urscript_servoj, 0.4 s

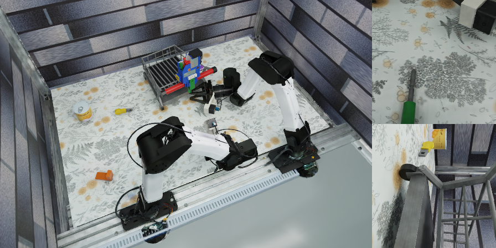R joints 18 127 50 67 -54 -97, 393 -29 65, 28 95 -11, 6 10 99, 38. L joints -91 97 55 -40 -58 -85, 140 8 90, 84 -8 -53, -6 -100 4, 34. Camera -344 303 955, 55 -22 -81, -38 -92 0
servoj([0.3219, 2.2169, 0.8646, 1.1726, -0.9492, -1.6967]) # right
rq_move(152) # right
servoj([-1.5842, 1.6949, 0.9543, -0.7057, -1.0056, -1.4781]) # left
rq_move(164) # left

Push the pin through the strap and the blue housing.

rq_move(149) # right
servoj([-1.6599, 1.7143, 0.8990, -0.7846, -0.9702, -1.6223]) # left
rq_move(165) # left
